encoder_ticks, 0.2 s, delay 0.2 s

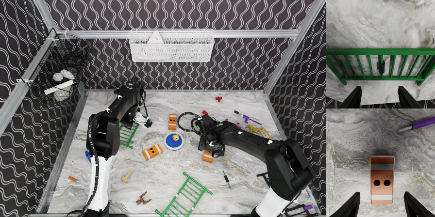R joints 32 99 65 -47 12 48, 304 -157 63, 25 -9 -96, -30 -95 2, 65. L joints -12 132 114 -69 -14 97, 457 242 62, 10 24 -97, -94 34 -1, 56. Camera -125 56 891, 63 1 -78, 0 -100 -1
2416,3175,2790,1512,2182,2596,65,1906,3554,3348,1261,1889,3156,56

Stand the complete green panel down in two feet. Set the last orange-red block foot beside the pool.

2402,3205,2766,1578,2172,2580,66,1908,3568,3321,1296,1889,3159,55
